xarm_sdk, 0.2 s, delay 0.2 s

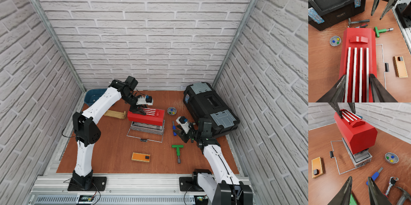R 268 -198 160, 56 68 -47, 77 -63 0, 33. L 368 -4 210, -6 -61 -79, -98 18 -7, 42. Camera -123 -59 886, 64 0 -77, 0 -100 1
right.set_servo_cartesian([267.7, -197.6, 160.2, 179.7, -61.8, 50.8])
right.set_gripper_position(319)
left.set_servo_cartesian([367.9, -4.5, 210.4, -175.3, -37.3, -103.5])
left.set_gripper_position(410)

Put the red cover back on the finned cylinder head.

right.set_servo_cartesian([267.6, -197.4, 160.4, 179.7, -62.0, 51.0])
right.set_gripper_position(310)
left.set_servo_cartesian([371.7, -6.5, 194.5, -173.4, -38.1, -104.8])
left.set_gripper_position(0)
